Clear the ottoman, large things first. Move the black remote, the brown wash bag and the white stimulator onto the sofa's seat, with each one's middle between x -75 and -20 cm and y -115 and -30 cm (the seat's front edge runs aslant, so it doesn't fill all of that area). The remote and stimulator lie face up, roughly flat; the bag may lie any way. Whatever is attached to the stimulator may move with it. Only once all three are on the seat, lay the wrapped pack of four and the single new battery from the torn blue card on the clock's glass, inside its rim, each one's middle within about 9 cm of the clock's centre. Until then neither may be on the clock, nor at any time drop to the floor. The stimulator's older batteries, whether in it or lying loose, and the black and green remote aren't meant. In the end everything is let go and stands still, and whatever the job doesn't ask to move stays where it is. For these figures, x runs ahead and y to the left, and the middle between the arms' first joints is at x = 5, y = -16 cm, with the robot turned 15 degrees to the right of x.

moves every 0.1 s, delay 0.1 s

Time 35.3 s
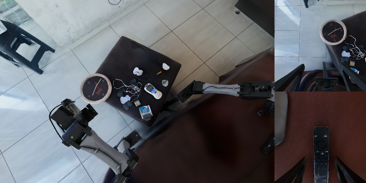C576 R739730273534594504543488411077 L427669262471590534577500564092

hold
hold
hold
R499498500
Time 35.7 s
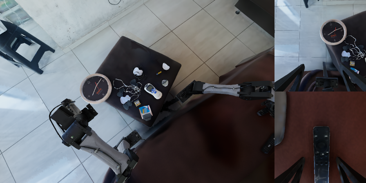C576 R739731273534594504543488411081 L427669262471590534577500564092

R499492500499500498500
R500486500499500495500
R500471500498500494500
R501453500498500493500
R495430507497498492500
R486415515497496494500
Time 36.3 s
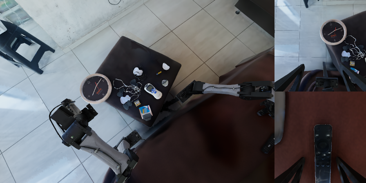C576 R738729273534594504543488411081 L427669262471590534577500564092

R465419534497491497500
R448430547497486500500
R435455562497482504500
R433474567497480506500
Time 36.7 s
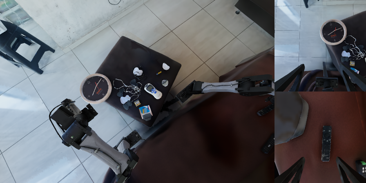C576 R724710286534594506554486417081 L427669262471590534577500564092

R433488565496480506500
R433493561496480505500
R435491557495481502500
R439487555495481498500
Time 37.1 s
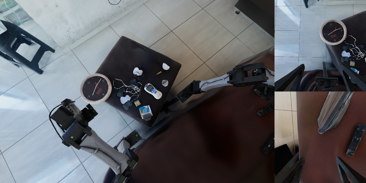C576 R703711305522597512570493429081 L427669262471590534577500564092

R441487554496481497500
R441490553496481497500
R441493553497482498500
R439495552497483499500
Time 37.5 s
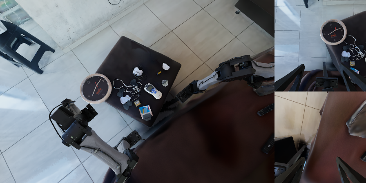C576 R684709325518597515584493446081 L427669262471590534577500564092

R438496552498484500500
R436497551498485501500
R434499549498486503500
R432500547497487504500
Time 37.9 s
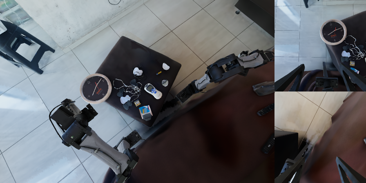C576 R665709346514597520595493469081 L427669262471590534577500564092

R430502545496489505500
R430502542496490506500
R428502536495490505500
R427502531495491505500
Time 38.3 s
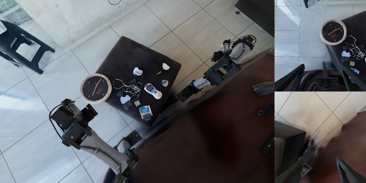C576 R640709368503598521600498493081 L427669262471590534577500564092

R424503523494491504500
R423503517493491503500
R422504508492491502500
R422505502491491501500
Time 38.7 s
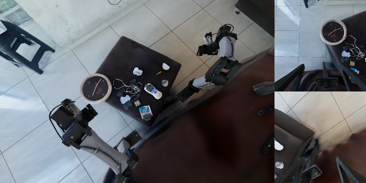C576 R616710377495598518599503512081 L427669262471590534577500564092

R424504493492492500500
R425502487493492499500
R427500479494492498500
R429500473494491497500
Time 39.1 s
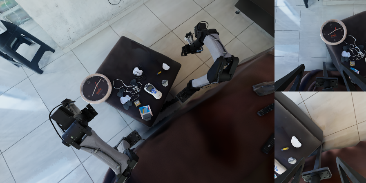C576 R587712376490599511595507531081 L427669262471590534577500564092

R433499465494491496500
R437498460495491495500
R443498452496491494500
R447498447497492494500
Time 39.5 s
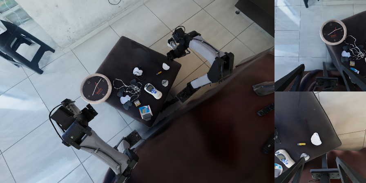C576 R559713362490599502585508551081 L427669262471590534577500564092

R455498440498492493500
R460498437499492493500
R468501432500491493500
R474503430501491493500
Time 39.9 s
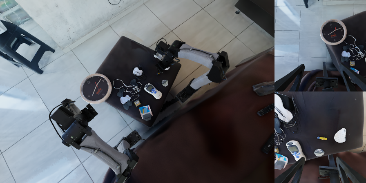C576 R543714342492600497576507565081 L427669262471590534577500564092

R480507434502492493500
R484510439503493493500
R487511452504496494500
R487510462505497497500
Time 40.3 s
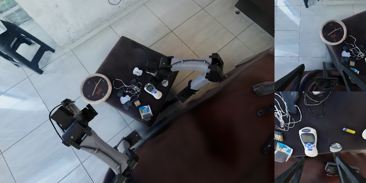C576 R535719316502600494563503578081 L427669262471590534577500564092

R487505476506500500500
R488502484506501502500
R491498495506502502500
R495497501505502502500
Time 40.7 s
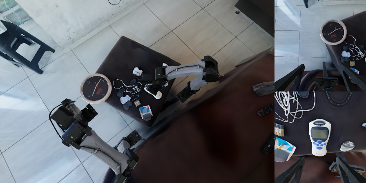C576 R533722309503600495561502579081 L427669262471590534577500564092

R497496505505503502500
R499496505505502502500
R499496505505502502500
R499496505505502502500
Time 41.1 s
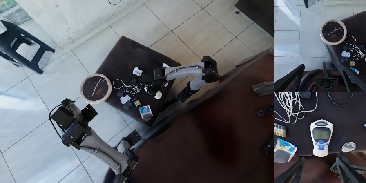C576 R532722310503600496562501578081 L427669262471590534577500564092

R500496504504501502500
R500496503503500501500
R500496502
R500496501
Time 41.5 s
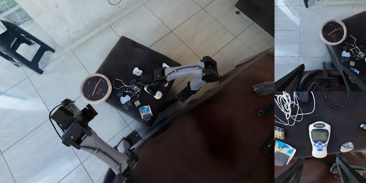C576 R532722311503600500563498578081 L427669262471590534577500564092

R500496500
R500496499
R500496499
R500497499
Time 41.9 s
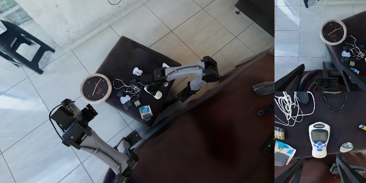C576 R532721311502600500562499578081 L427669262471590534577500564092

hold
R502500500
R503501500
R503501500
R503501500
R503501500
R503501500
R503501500
R503501500
R503507497499501499500
R504513495
R504524494
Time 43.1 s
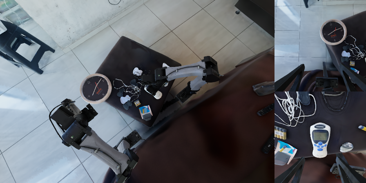C576 R532721311502600500563499578081 L427669262471590534577500564092

R502533494499502500500
R497535495
R493535496499502503500
R491533497499501503500
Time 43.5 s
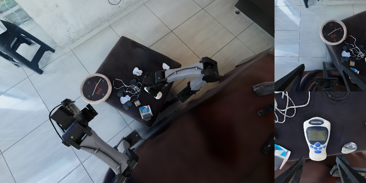C576 R535728310503600500563498578081 L427669262471590534577500564092

R491532497
R492527497
R493523497
R495518497
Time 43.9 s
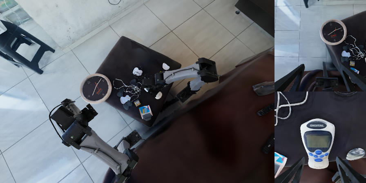C576 R534733310501600500563499577081 L427669262471590534577500564092

R497515497
R498514497
R499514497
R500514497
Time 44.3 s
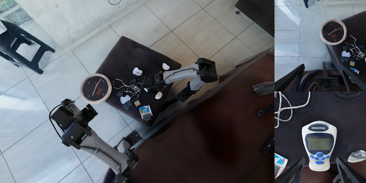C576 R533734310500600500563500577081 L427669262471590534577500564092

R500514497
R500511498
R499506498
R498502498
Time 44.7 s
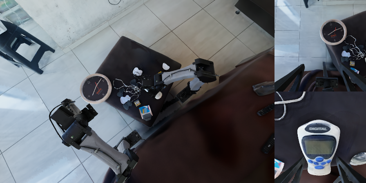C576 R533737309502600500563499577081 L427669262471590534577500564092

hold
hold
hold
hold
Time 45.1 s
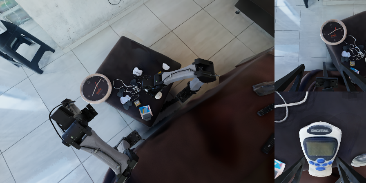C576 R532737309501600500564499577081 L427669262471590534577500564092

R501500500500500499493
R501500500500500499493
R501500500500500500486
R501499500500500500486
R501499500500500500486
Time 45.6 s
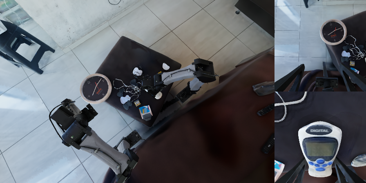C576 R533738309501600500564499577061 L427669262471590534577500564092

R501499500500500500486
R500499500500500500486
R500499500500500500486
R501499500501500500493
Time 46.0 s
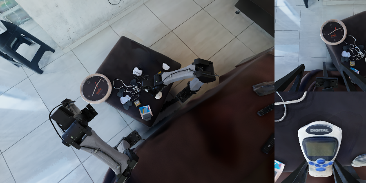C576 R533738309501600500564499577055 L427669262471590534577500564092

R500499500501500500493
R501499500500500500493
hold
hold
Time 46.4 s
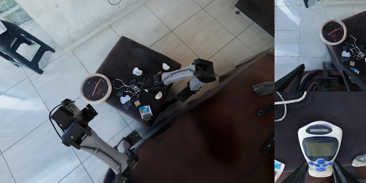C576 R533738309502600500564499577055 L427669262471590534577500564092

hold
R500493501
R500486501
R501472501
R500457501
R502442514500503502490
R506435527501506503490
R520447550501512501490
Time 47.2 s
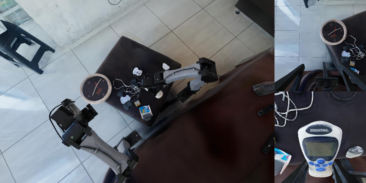C576 R533723313499600500568501574055 L427669262471590534577500564092

R530461568501515499490
R538478576501516498490
R538486576501514498490
R540490572502512500490
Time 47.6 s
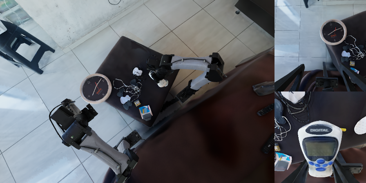C576 R542718335501600499583500556055 L427669262471590534577500564092

R544492569503511500490
R551492563503511500490
R557493559504511500490
R565494552504511499490
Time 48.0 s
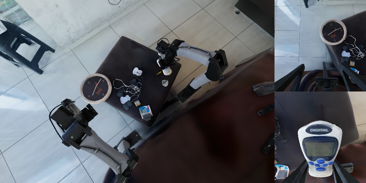C576 R557717357500600499593500537055 L427669262471590534577500564092

R570495547504511499490
R575496539504511498490
R578496533504511498490
R581496523505511497490
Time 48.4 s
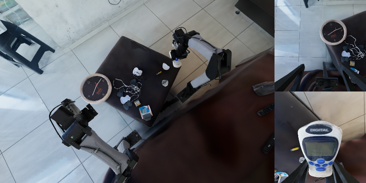C576 R581718371500600499599500516055 L427669262471590534577500564092

R583495517505511497490
R584495508505511496490
R584495503505511495490
R584496493505511494490
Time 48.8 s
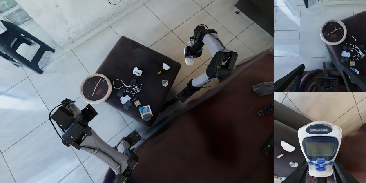C576 R608718373500600499600500494055 L427669262471590534577500564092

R583496486505511494490
R581495476504511494490
R579495469503511493490
R574495460503511493490
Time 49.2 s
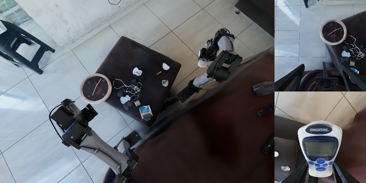C576 R636719363501600499595499470055 L427669262471590534577500564092

R570496453502511492490
R563496445501511492490
R559495440500511492490
R554495435499511493490
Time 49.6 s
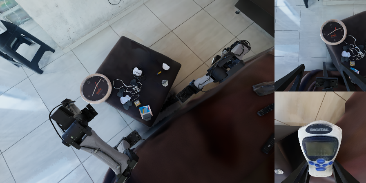C576 R653719347502600499588498452055 L427669262471590534577500564092

R551495431498511493490
R550496429497511493490
R551496429497511493490
R554496429496511493490
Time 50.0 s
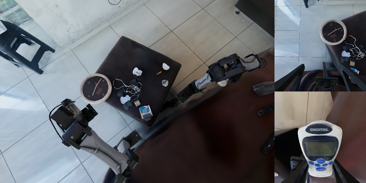C576 R665720324502600497576497435055 L427669262471590534577500564092

R558494428496512493490
R558495427496512492490
R557496426496513493490
R552501429495512494490
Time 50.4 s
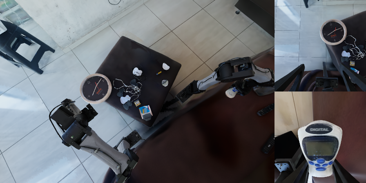C576 R679721301503600496561495421055 L427669262471590534577500564092

R548505433495511494490
R540513444495509495490
R535518451495507495490
R527522465496504495490
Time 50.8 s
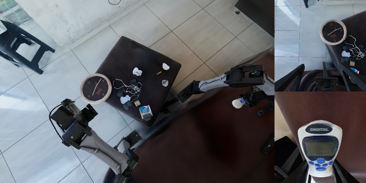C576 R690726285502600494550494413055 L427669262471590534577500564092

R522524475496501495490
R518518483496500494490
R514516487496499495490
R510512489496499496490
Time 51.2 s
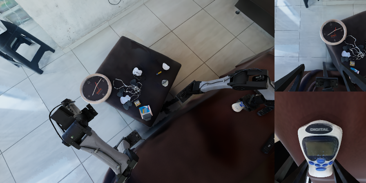C576 R693732281504600493547492412055 L427669262471590534577500564092

R509508489497499497490
R508505489497499498490
R507504489497499498490
R507504490497499498490
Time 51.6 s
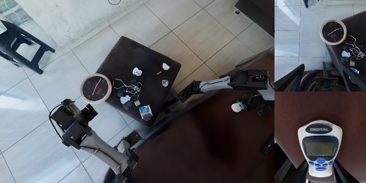C576 R693734281505600493547492412055 L427669262471590534577500564092

R507503489497499498490
R505503490497499499490
R504501492
R503499495
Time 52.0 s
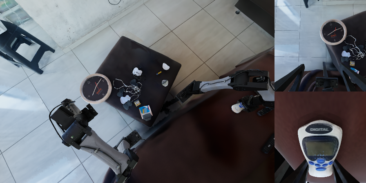C576 R694735279505600492548490413055 L427669262471590534577500564092

R503498497
R503498497
R503498497
R503498497
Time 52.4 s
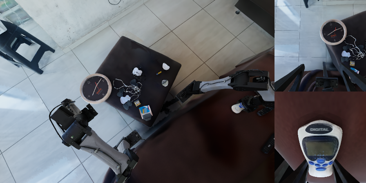C576 R694735279505599491549490413055 L427669262471590534577500564092

R503498498
R502498500
R502498501
R501498501
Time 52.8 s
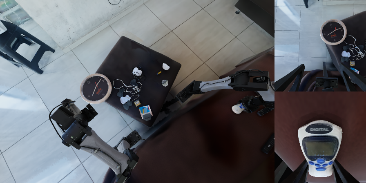C576 R695735278506599490549488413055 L427669262471590534577500564092

R501499501
hold
R499500502
R499500502
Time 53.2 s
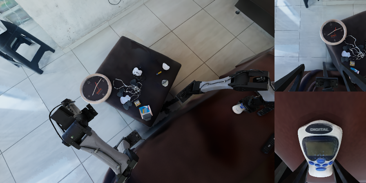C576 R695735278506599490548488413055 L427669262471590534577500564092

R499500502
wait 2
R500500501501500500527 L506505503500501499461
R500500501500500499527 L513510506499501497461
R500500501500500500517 L524520510498502495481
L532525513499502493500
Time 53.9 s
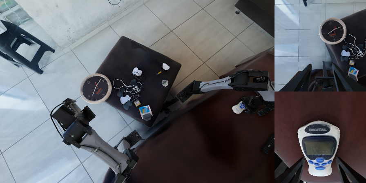C576 R695735278507599490548488413081 L432673264478592532579498561054

R498501501 L541530516498502492500
L544533520498501492500
R499494501 L549539524497501492500
R499488501 L551543524495500492500
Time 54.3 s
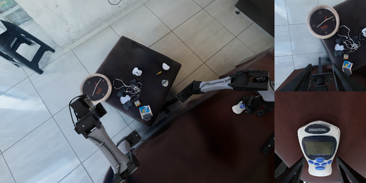C576 R695735278507599490548488413081 L447684270490595529583492555054

R499474501 L551543524494498493500
R498461501 L551543524494497494500
R494444503 L550545524493497495500
R490431505501500501500 L550550524491496496500
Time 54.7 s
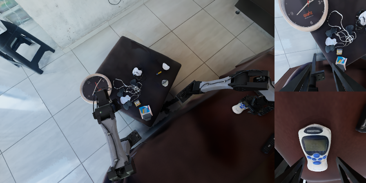C576 R698727277508599489548486413081 L467698277500598521586489550054

R483418511502502499500 L551551525490496498500
R477410517503504498500 L551550525490496500500
R465418533506508494500 L547547523491496502500
R456428547510512489500 L543544521492496503500
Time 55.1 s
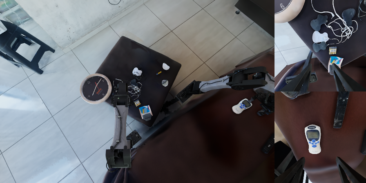C576 R699702277516598487544481412081 L486713284504600508588493548054

R449455561516514487500 L535538517493496504500
R450476566519516485500 L529531515495496505500
R460492558521515487500 L520521513497496505500
R474495549520514486500 L515512514500497504500
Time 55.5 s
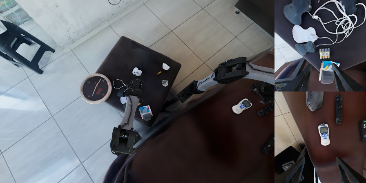C576 R681690295527596496531487406081 L497726288502600500588499548054

R490492535517512487500 L506505510501497504500
R496491528514509488500 L501502507500497503500
R501492519510506491500 L498501504500498503500
R503496514507503494500 L498501503500498503500
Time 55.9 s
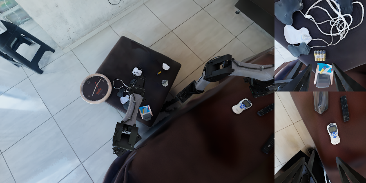C576 R677688302536593503520496402081 L500727290501600501587498549054

R503497510505502495500 L497501502499499503500
R503498509504501496500 L497501501499499503500
R502498508504500496500 L498501501499499503500
R502498508503500496500 L498501499
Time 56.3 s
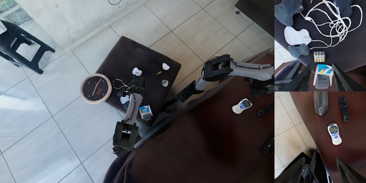C576 R677688303537593505518498402081 L499727291500600501587499550054

R501498506503499497500 L499500498
R501497504502499497500 L499500497
R501498502 L499500497
L499500497
